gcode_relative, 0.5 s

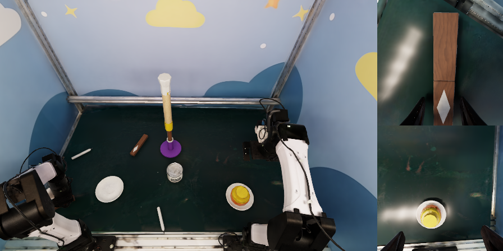R 266 -338 231, 28 0 -96, -1 -100 0, 98. L 171 454 19, -13 21 -97, 87 49 -1, 48. Camera -125 -53 885, 64 -2 -77, -1 -100 2

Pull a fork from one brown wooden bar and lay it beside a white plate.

T2 G91 G1 X-0.1 Y0.5 Z0.3 A0.3 B0.0 C-0.1 S39.2
